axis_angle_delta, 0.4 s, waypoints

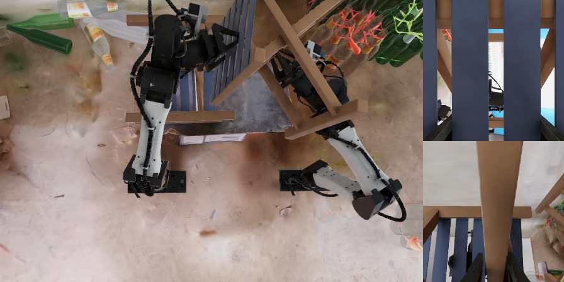R 305 -55 436, 70 70 13, 3 16 -99, 28. L 280 73 521, 30 -94 -17, -3 -19 98, 82. Camera -112 204 1290, 20 -9 -98, -2 -100 9

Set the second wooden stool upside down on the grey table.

right position: -0.1 0.0 0.2; rotation: 0.87 -0.46 -0.15 0.4; gripper: 0.0
left position: 0.2 -0.1 0.1; rotation: -0.03 -1.00 -0.03 0.7; gripper: 4.6
